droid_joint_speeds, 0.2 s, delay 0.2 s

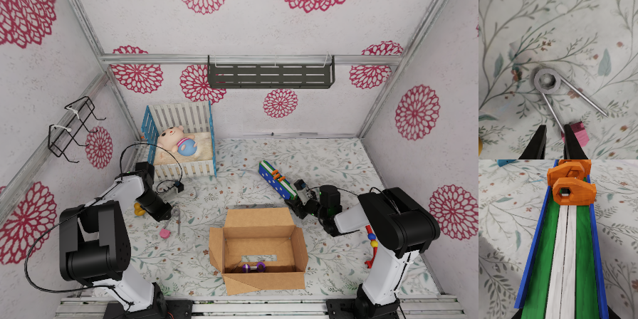R joints 11 112 32 46 -26 -18, 386 -152 15, 65 58 -49, 67 -74 3, 43. L joints 10 100 63 -52 9 51, 300 332 50, 5 -14 -99, -66 -75 7, 19. Camera -57 52 803, 64 1 -77, -1 -100 -1

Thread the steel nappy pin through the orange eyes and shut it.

[-0.07, 0.08, 0.33, -0.59, -0.42, -0.51, 0.65, 0.10, 0.16, 0.17, -0.11, 0.19, 0.66, 0.79]
